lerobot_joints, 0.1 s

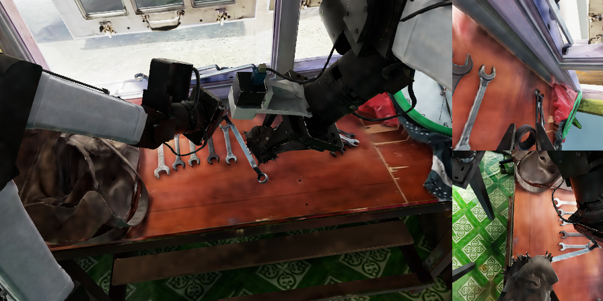R joints 19 85 81 -72 -37 -87, 246 -38 227, -1 63 -77, 94 27 21, 23. L joints -17 99 49 17 9 -74, 441 72 99, 75 -38 -55, 39 -41 82, 20. Camera -63 -49 558, 65 15 -75, 16 -99 -6
{"right_j1.pos": 18.9, "right_j2.pos": 84.5, "right_j3.pos": 81.1, "right_j4.pos": -72.4, "right_j5.pos": -36.7, "right_j6.pos": -86.9, "right_grip.pos": 25, "left_j1.pos": -17.0, "left_j2.pos": 99.4, "left_j3.pos": 49.3, "left_j4.pos": 16.5, "left_j5.pos": 8.6, "left_j6.pos": -73.8, "left_grip.pos": 21}

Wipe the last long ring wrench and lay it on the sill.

{"right_j1.pos": 23.5, "right_j2.pos": 89.9, "right_j3.pos": 86.1, "right_j4.pos": -70.3, "right_j5.pos": -36.0, "right_j6.pos": -82.5, "right_grip.pos": 0, "left_j1.pos": -13.5, "left_j2.pos": 91.5, "left_j3.pos": 39.7, "left_j4.pos": 30.2, "left_j5.pos": 13.5, "left_j6.pos": -79.2, "left_grip.pos": 0}
